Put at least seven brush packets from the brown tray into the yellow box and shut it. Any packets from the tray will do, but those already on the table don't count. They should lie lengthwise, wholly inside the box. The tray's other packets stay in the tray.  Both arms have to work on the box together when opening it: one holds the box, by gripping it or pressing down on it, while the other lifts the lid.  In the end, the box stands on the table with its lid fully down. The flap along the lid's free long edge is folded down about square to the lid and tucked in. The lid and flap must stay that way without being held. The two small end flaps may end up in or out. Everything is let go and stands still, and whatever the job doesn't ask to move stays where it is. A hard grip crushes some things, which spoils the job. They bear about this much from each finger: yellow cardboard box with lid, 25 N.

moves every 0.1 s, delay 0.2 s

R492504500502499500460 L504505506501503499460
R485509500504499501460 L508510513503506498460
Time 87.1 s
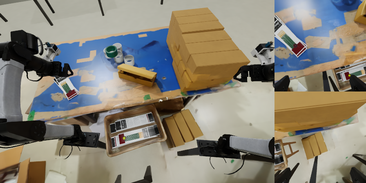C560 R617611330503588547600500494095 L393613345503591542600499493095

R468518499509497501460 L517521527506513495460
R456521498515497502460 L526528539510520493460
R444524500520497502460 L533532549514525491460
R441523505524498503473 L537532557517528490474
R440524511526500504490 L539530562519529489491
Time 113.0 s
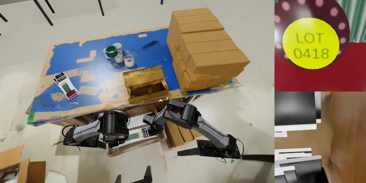C560 R527742300508600504598491520000 L441743281494600498523500403044

R497501500 L559493511503501480500
L551494509503501483500
L548494509503500484500
L548494509503500484500
L548494509502500484500
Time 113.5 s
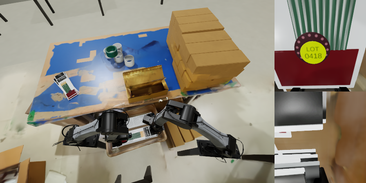C560 R525743300507600504598493520000 L448742282502600500522499403044

L541494507502500486500
L534494506502500488500
R497503500 L521495503501500491500
R495507499 L509495501500500494500
R491507498500500502500 L496496498500500498500
R490505497500500503500 L485497496499500502500
R485503496500500504500 L481499495498500505500
R482501496500500505500 L476500494498500507500
R485501497500500504500 L482500495498500506500
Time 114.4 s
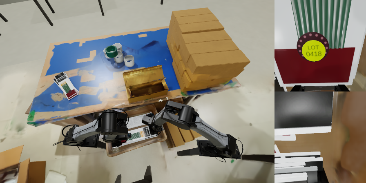C560 R524744300506600503598494520000 L447742282504600500522499403044

R489501498500499504500 L485501496498500505500
R502495501500500500500 L488501497498500504500
R512490503501500497500 L489501497498500504500
R514481503501500496500 L490493497498500503500
R513471503501499496500 L490484497499500503500
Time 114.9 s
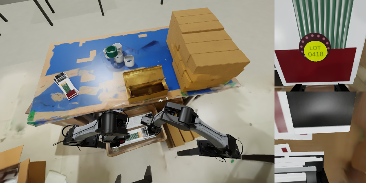C560 R521745299503600503598496520000 L444741281502600500522499402044

R511445504502499495500 L494472498499500501500
R509423506502499495500 L498465499
R511406505503499494500 L502464500500499499540
R516401504503498492500 L502465501500499498540
R522401503505492496500 L508469503501500496532
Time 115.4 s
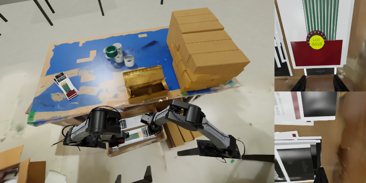C560 R520731299502600503598497520000 L446732281507600500522499402053

R527403503507487499500 L514472504501500495512
R526403504509480505500 L521474506502500493506
R522403506512476510500 L528474508503500491500
R518405509513473513500 L527477508503500491500
R516409511513472514500 L525480508503500492500
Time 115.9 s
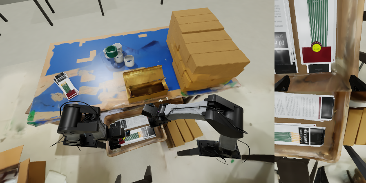C560 R518691301489599511595507531000 L453719282518598501522497403094

R506422517513472514500 L514489507502500496500
R497434522513471514500 L507495506
R478452535514471516500 L503498504
R465463546514470518500 L503499504
R451478556515470520500 L504498503
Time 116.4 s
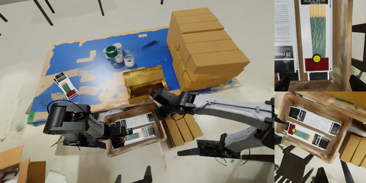C560 R518659308462591518578521559000 L459713283527596503523497403094

R441492563515471521500 L505498503
R436499564515471521500 L504498503
R435497564515472522500 L503499502
R445494558514476520500
R458495550513481517500
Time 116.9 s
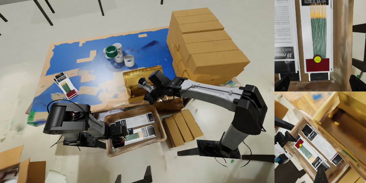C560 R501657328441580513555528579000 L460713284526596504522498403094

R475501537509487512500
R486507530507492507500
R494504519505495504500
R498499512504496503500
R500493507504497503500
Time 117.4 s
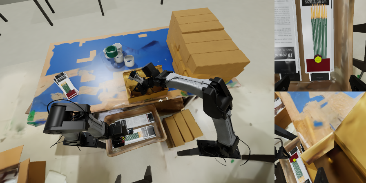C560 R484662347426567506533528590000 L460713284526596504522498402094

R500491507504498503500
R501493507504499502500
R502494507503499502500
R502494506503499501500
R501495505
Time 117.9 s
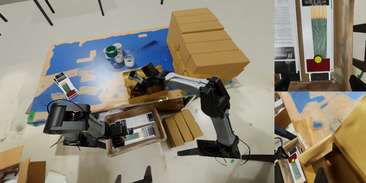C560 R484663348425566505530527591000 L460713284526596504522498402094

R500496502
hold
hold
hold
hold
